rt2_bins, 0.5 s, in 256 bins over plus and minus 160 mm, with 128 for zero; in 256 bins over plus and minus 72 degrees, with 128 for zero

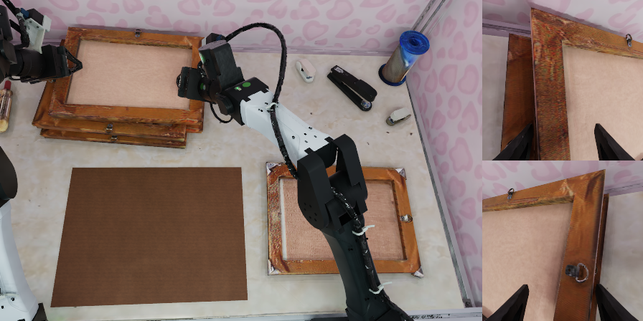R 566 33 98, 62 42 -66, 14 -89 -43, 72. L 597 328 106, 51 -43 -75, -11 -90 43, 65. Camera -8 11 863, 43 -10 -90, -4 -100 9

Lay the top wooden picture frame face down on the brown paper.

0 126 135 166 130 128 130 60 132 116 168 126 121 125 81
